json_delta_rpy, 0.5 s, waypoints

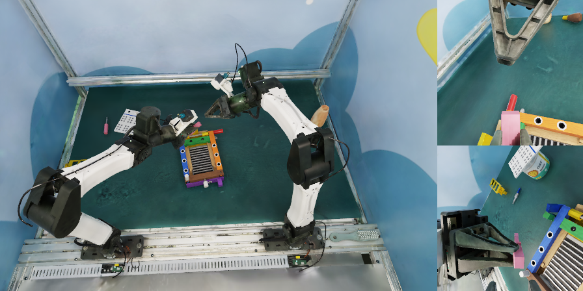R 363 -39 258, 1 87 -50, 51 -43 -75, 24. L 345 21 219, 52 -77 -38, -85 -44 -27, 13. Camera -196 -40 946, 54 -3 -84, -5 -100 0

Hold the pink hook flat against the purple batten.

{"right": {"position": {"x": -0.9, "y": 0.0, "z": -0.1}, "rotation": {"roll": 0.1, "pitch": 0.2, "yaw": 0.2}}, "left": {"position": {"x": 4.1, "y": -0.4, "z": 13.3}, "rotation": {"roll": -1.3, "pitch": -1.6, "yaw": 0.8}, "grip": 0.00}}
